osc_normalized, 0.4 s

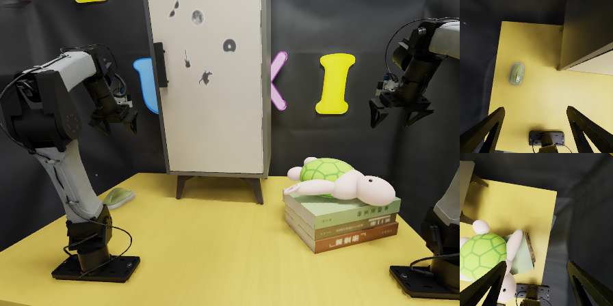R 280 -406 308, 48 5 -88, 8 -100 -1, 92. L 276 451 314, 49 2 -87, 0 -100 -2, 92. Camera -411 -2 414, 96 12 -26, 11 -99 -5

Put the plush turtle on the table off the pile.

[0.057, 0.272, -0.072, -0.016, 0.028, 0.136, -0.89, 0.000, 0.000, 0.000, 0.000, 0.000, 0.000, -1.00]
